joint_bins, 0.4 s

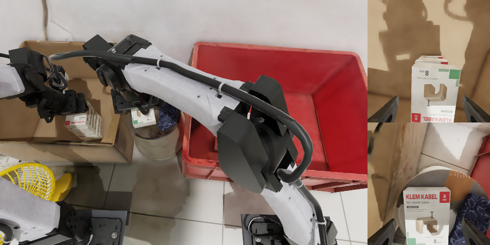R joints 53 137 124 -65 10 38, 334 135 236, 26 7 -96, 24 -97 0, 84. L joints 19 106 58 -28 3 8, 347 375 166, 26 5 -96, 19 -98 1, 83. Camera 46 6 730, 43 1 -90, 3 -100 0

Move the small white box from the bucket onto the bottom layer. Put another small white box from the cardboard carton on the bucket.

128 128 120 137 128 128 234 128 134 126 135 128 130 233
